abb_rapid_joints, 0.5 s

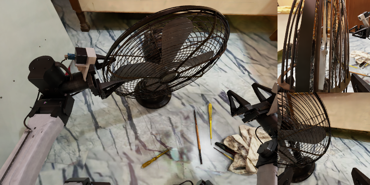R joints -46 58 48 5 -64 -5, 305 -326 348, 95 32 -4, 32 -95 -1, 94. L joints 3 76 63 15 70 4, 349 86 387, 38 -92 0, -92 -38 -11, 91. Camera 61 0 715, 53 3 -85, 3 -100 -2
T_ROB_R: MoveAbsJ [-45.9,58.3,47.7,4.9,-64.4,-4.8], vmax, fine, tool0;
T_ROB_R: g_MoveTo 94.0;
T_ROB_L: MoveAbsJ [2.7,76.3,63.2,14.8,70.2,4.4], vmax, fine, tool0;
T_ROB_L: g_MoveTo 91.4;

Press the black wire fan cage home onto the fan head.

T_ROB_R: MoveAbsJ [-46.1,58.4,47.1,4.6,-64.4,-5.0], vmax, fine, tool0;
T_ROB_R: g_MoveTo 94.3;
T_ROB_L: MoveAbsJ [1.1,78.1,65.8,13.7,69.3,5.8], vmax, fine, tool0;
T_ROB_L: g_MoveTo 81.0;
